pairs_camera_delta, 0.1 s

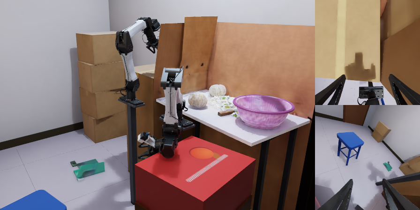R -85 234 1402, -88 34 33, 0 -70 72, 66. L 4 -379 2001, 38 74 55, 63 23 -74, 95. Camera 598, 0 -95 -32

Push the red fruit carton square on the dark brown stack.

R: position x=+9 y=+18 z=-43 rotation rx=-7.0 ry=-1.9 rz=-1.4 grip=+1 | L: position x=+0 y=+0 z=+0
